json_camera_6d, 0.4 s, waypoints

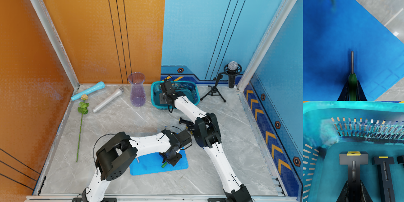R 94 -21 1142, -6 -5 100, 100 -8 6, 16. L 94 298 901, 8 56 82, 70 55 -45, 11. Camera 900, 1 -64 -77
{"right": {"position": [0.094, -0.021, 1.142], "rotation": [-0.074, -0.996, -0.058, 0.995, -0.078, 0.057], "gripper": 0.016}, "left": {"position": [0.094, 0.298, 0.901], "rotation": [0.705, -0.615, 0.352, 0.704, 0.550, -0.449], "gripper": 0.011}}

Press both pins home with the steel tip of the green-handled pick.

{"right": {"position": [0.096, -0.021, 1.145], "rotation": [-0.066, -0.996, -0.064, 0.996, -0.070, 0.059], "gripper": 0.030}, "left": {"position": [0.094, 0.298, 0.901], "rotation": [0.705, -0.616, 0.351, 0.705, 0.551, -0.448], "gripper": 0.027}}
